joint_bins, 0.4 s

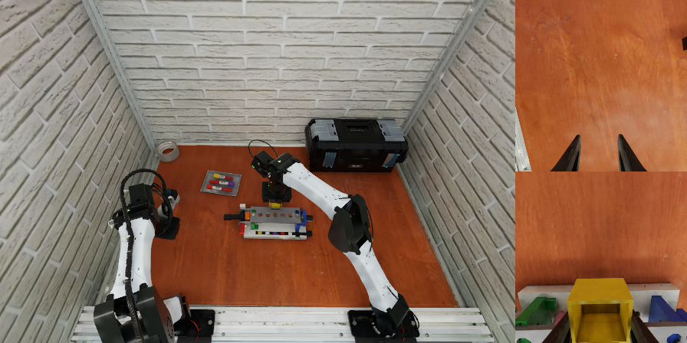R joints 42 139 134 -78 9 42, 390 8 90, 18 -3 -98, -1 -100 3, 47. L joints 20 68 53 -56 11 28, 250 358 134, 36 -7 -93, -19 -98 0, 33. Camera -118 80 895, 62 0 -78, 0 -100 1

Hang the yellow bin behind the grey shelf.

128 129 129 127 128 128 6 128 128 128 128 128 128 93
